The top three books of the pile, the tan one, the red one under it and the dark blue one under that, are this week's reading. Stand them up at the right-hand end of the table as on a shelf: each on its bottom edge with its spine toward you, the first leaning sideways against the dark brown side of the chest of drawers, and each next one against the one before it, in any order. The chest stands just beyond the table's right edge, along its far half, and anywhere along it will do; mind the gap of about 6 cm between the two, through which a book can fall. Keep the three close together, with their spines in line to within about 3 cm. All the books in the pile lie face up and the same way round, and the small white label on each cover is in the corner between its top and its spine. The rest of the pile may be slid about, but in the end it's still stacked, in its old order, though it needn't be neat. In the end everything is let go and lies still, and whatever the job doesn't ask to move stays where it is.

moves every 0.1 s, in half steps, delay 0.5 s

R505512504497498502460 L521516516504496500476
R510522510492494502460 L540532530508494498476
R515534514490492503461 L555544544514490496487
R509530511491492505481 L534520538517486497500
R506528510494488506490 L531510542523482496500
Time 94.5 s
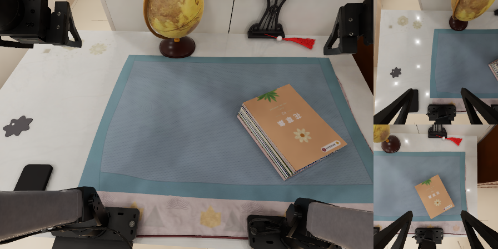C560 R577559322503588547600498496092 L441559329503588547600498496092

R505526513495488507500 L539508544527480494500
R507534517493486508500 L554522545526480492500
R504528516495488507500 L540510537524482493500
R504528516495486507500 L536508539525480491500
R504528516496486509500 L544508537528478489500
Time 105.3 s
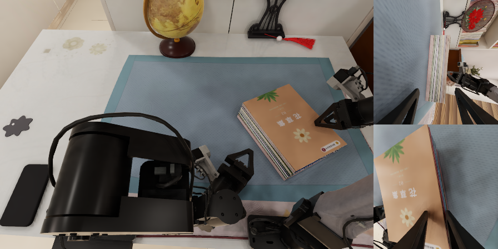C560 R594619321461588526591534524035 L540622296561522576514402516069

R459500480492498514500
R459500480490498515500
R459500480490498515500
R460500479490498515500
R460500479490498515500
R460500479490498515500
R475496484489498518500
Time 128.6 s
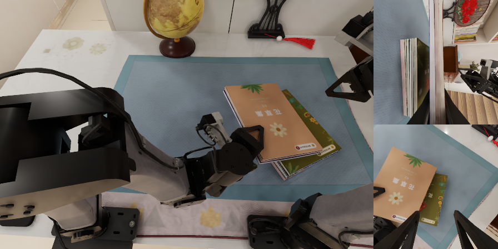C560 R588588328468587537580505560067 L546605309566520572518402511018

R491528572548478500500 L492428542514536469490
R486530568548476500500 L491430549516544472490
R478530561547474501500 L489432545519550473490
R473528557547472501500 L491434537521556476490
R462526554546468499500 L492442526522560478490
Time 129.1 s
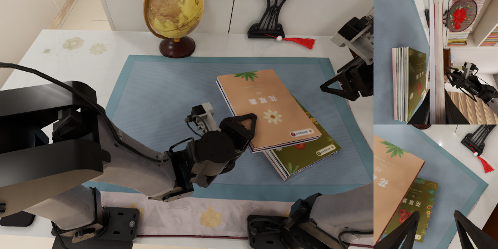C560 R591593338469578554577487563067 L540599315568513572509401509018

R453526550544466500500 L490452519524564482490
R444524544543464498500 L488460516523564484490
R440524537543464498500 L487464517525562488490
R434522529541462499500 L484458516527562487490
R426520524539462500500 L481456515529560486490
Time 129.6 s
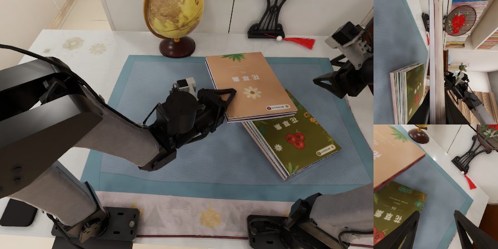C560 R591596347465563569569467564067 L530597333576510564506401509018

R420518518539460500500 L472462511530560488490
R415518512537460500500 L466472508526558490490
R411518505537458500500 L458482503524558493490
R408518497535458501500 L453490499522556494490
R403518489533458502500 L449498495519556496490
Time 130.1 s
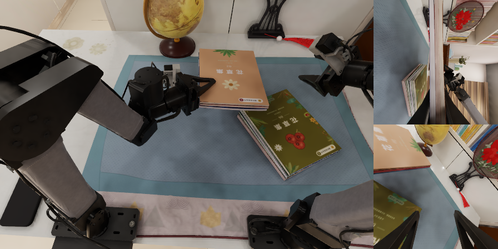C560 R582597354455548575556449566067 L518600344587509548506401509018

R400518483532458500500 L445506492515554498490
R425518486523466500500 L467506482512546497490
R430518483520468502500 L490508474511538498490
R434520478518470503500 L509510467506532499490
R428524472516470504500 L514512471502526499490
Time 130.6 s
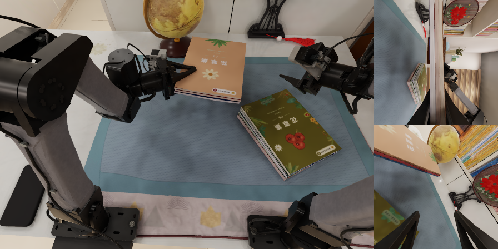C560 R568597355440533573540433563067 L505599352595503531502400503018

R444526475509476504500 L511512480500520500490
R453524479507478505500 L511516487497518499490
R458524478505480504500 L509518488496516500490
R454528476503480505500 L510518490496516500490
R455530473503480505500 L510518490494514501490
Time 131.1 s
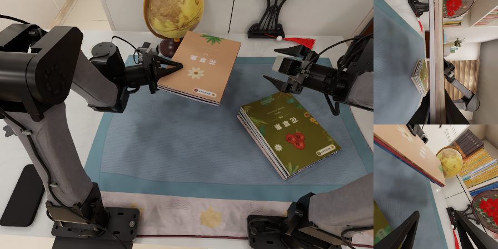C560 R556596354429524566528424558067 L499597352598500520501400496018

R460532475500482504500 L510518490494514501490
R463530475500482504500 L510518490494514501490
R463532475500484504500 L510518490494514501490
R463532475499484505500 L510518490494514501490
R468534477499486505500 L508518491494514501490
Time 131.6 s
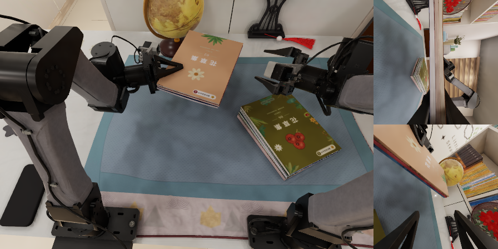C560 R551595353424520562523420555067 L499597352598500519501400495018

R475532480496488505500 L508518491494514501490
R477532481494490506500 L508518491494512501490
R479532480494490506500 L507520492493510500490
R479532480494490506500 L508522493493510500490
R480532481491490505500 L508522493493510500490
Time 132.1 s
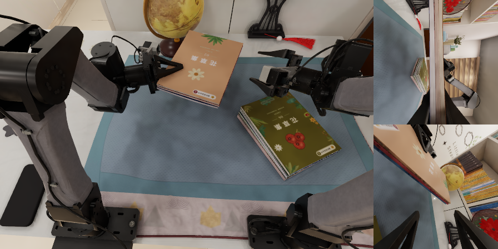C560 R547595351422518559520417552067 L499597352598500518501400495018

R480534481491490505500 L508518493494510501490
R480534481491490505500 L508512493496510500490
R480534481490490506500 L508512493496510500490
R480534481490490506500 L508512493496510500490
R480534481490492506500 L507512492496510500490
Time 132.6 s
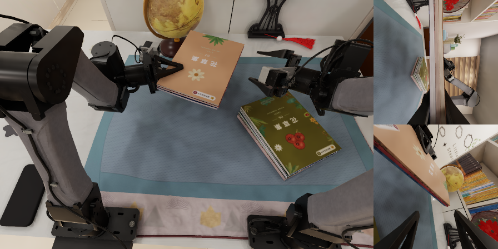C560 R547595351421518559520416551067 L499598351599500517501400495018

R480534481490492506500 L507512492496510500490
R480534481490492506500 L507512492496510500490
R480534481488492507500 L507512492496510500490
R482534480488492507500 L508512493496508500490
R482534480490492506500 L506512494496508500490
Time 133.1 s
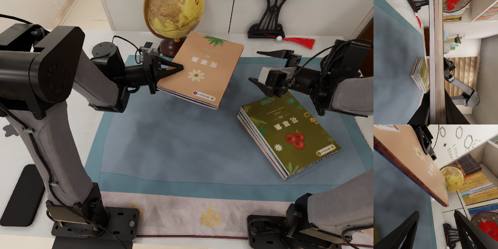C560 R547595351421518559519416551067 L499598351599500516501400495018

R482534480490492506500 L504512495496506500490
R482534480488492507500 L504510495496504500490
R482534480488492507500 L503508498
R482534480488492507500 L503508498
R482534480490492506500 L503508498
R482534480490492506500 L503508498
R484530484490492506500 L503508498
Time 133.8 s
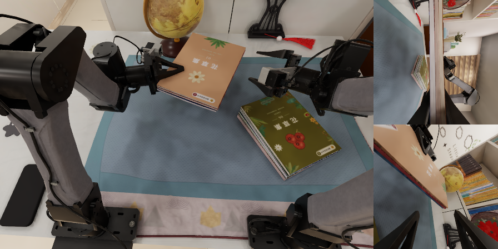C560 R547595351421518559519416551067 L500598351599500514501400495018

R485524486491494505500 L503508498
R486522487493494504500 L503508498
R486522487493494504500 L502508499
R488522486493494504500 L502504499
R488522486493494504500
R488522486493494504500
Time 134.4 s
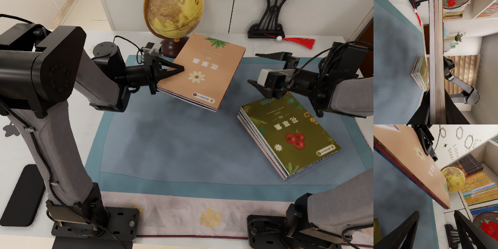C560 R546596351420518558519417552067 L500598351599500513501400495018

R488522486493494504500
R480522493507488500500
R475520501523484496500
R474512510539482491500
R477498516551480489500
R476490518558480488500
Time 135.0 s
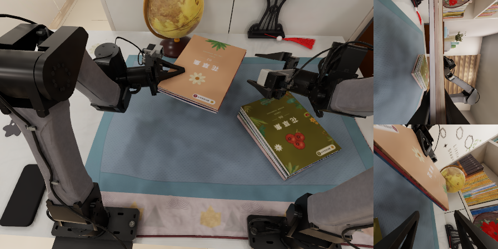C560 R546597350420518557519417553067 L500599350599501513501400496018

R474486519559480487500
R466480524558482488500
R461476529558484488500
R459472533552486491500
R463472533546490492500
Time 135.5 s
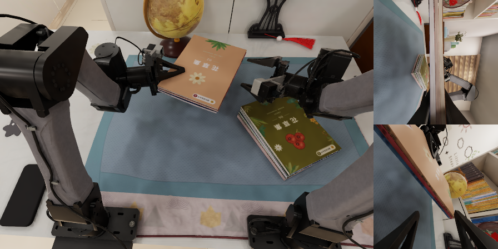C560 R541602352415512551512410542067 L500599351599501513501400497018

R469474530540494493500
R482478524530498496500
R486482524526500497500
R489484525521500497500
R486484524520500498500
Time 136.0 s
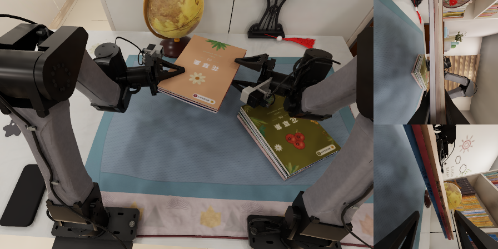C560 R533602355410505543504402519067 L500599350599501513501400497018

R486486524517500497500
R485490522517502497500
R486492524517502497500
R491492524515504498500
R497492523513506499500
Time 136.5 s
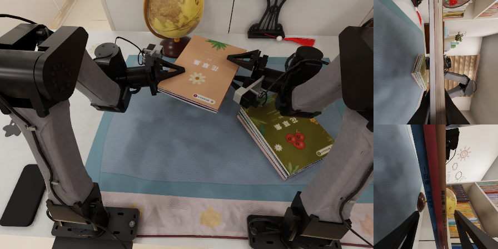C560 R529601356408501539501400506067 L500599350599501513501400497018

R502490520511506498500
R503490521509506499500
R503490521507506500500
R503490521506506499500
R504492519506506499500
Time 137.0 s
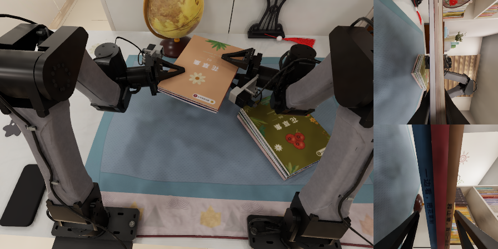C560 R526601357407500536501400502067 L500599351599501513501400497018

R504494519504506500500
R503494517504506500500
R503494517504506500500
R503494517504506500500
R503494517504506500500
